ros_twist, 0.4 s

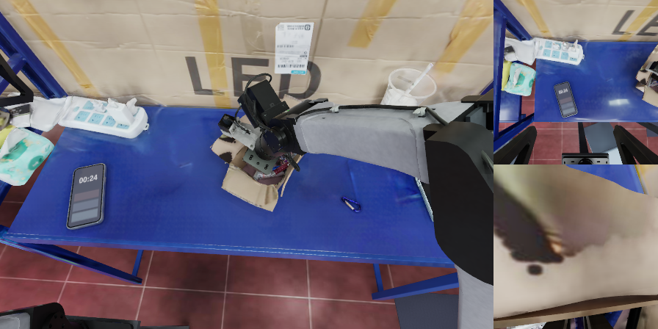R 403 4 25, 40 22 -89, 85 -46 27, 13. L 281 354 322, 49 -1 -87, 0 -100 1, 92. Camera 49 -2 548, 52 5 -85, 6 -100 -3

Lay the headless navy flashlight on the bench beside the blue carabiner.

right_twist: {linear: {x: -0.014, y: -0.028, z: 0.149}, angular: {x: 0.15, y: -0.24, z: 0.00}}
right_gripper: {position: 0.000}
left_twist: {linear: {x: 0.000, y: 0.000, z: 0.000}, angular: {x: 0.00, y: 0.00, z: 0.00}}
left_gripper: {position: 0.092}
